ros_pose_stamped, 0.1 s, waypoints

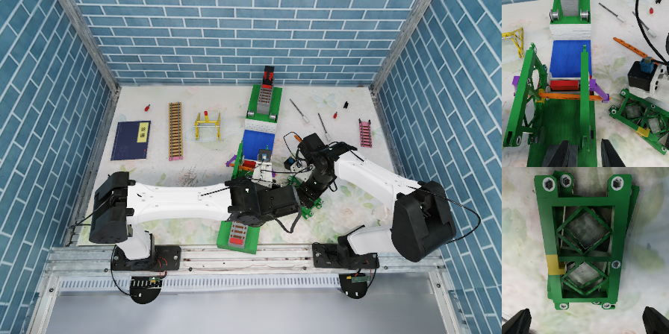R 191 -205 77, 4 4 -100, 72 -69 0, 92. L 176 -38 203, 77 -14 -62, -19 -98 -1, 28. Camera -171 13 890, 49 -3 -87, -1 -100 2
right_pose: {position: {x: 0.1906, y: -0.2049, z: 0.0770}, orientation: {x: -0.919, y: -0.394, z: -0.025, w: 0.012}}
right_gripper: {position: 0.0916}
left_pose: {position: {x: 0.1755, y: -0.0376, z: 0.2031}, orientation: {x: 0.896, y: -0.087, z: 0.434, w: 0.037}}
left_gripper: {position: 0.0280}

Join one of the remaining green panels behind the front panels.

right_pose: {position: {x: 0.1851, y: -0.2088, z: 0.0736}, orientation: {x: -0.919, y: -0.395, z: -0.004, w: 0.005}}
right_gripper: {position: 0.0924}
left_pose: {position: {x: 0.1755, y: -0.0381, z: 0.2030}, orientation: {x: 0.897, y: -0.084, z: 0.433, w: 0.037}}
left_gripper: {position: 0.0282}
